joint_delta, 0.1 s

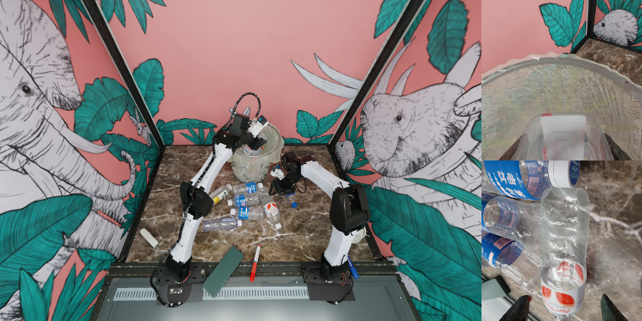R joints 19 109 86 -65 -27 3, 325 -117 102, -11 44 -89, 24 -86 -45, 60. L joints -33 133 146 -45 18 19, 527 -39 293, 56 -66 -51, -80 -59 -11, 60. Camera -101 61 890, 63 -1 -78, -1 -100 0

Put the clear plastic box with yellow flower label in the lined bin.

R504502499484469488501 L494494504533507506495
